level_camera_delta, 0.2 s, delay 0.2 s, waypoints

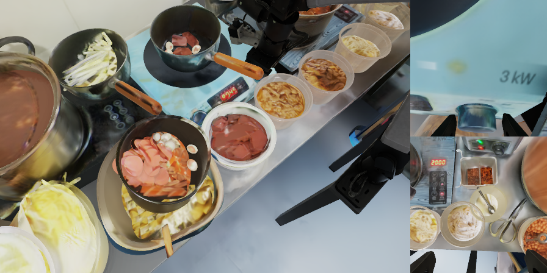R 615 277 721, -31 89 34, 76 1 66, 92. L 153 511 465, -3 99 15, 63 -10 77, 48. Camera 591, 0 89 45, 100 0 0

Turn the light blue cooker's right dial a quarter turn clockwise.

R500500500500500500501 L500500500500500500485
